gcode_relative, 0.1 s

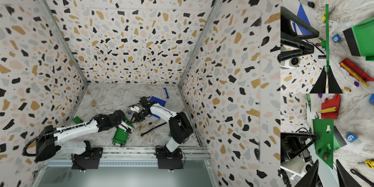R 198 -20 125, -29 71 -63, 35 -54 -77, 42. L 217 49 128, 54 -35 -77, -51 59 -63, 6. Camera -133 -52 872, 64 -3 -76, 0 -100 4

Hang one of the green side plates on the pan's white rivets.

T1 G91 G1 X1.5 Y-3.8 Z3.7 A0.0 B0.0 C0.0 S42.4
T2 G91 G1 X0.0 Y0.0 Z0.0 A0.0 B0.0 C0.0 S0.0
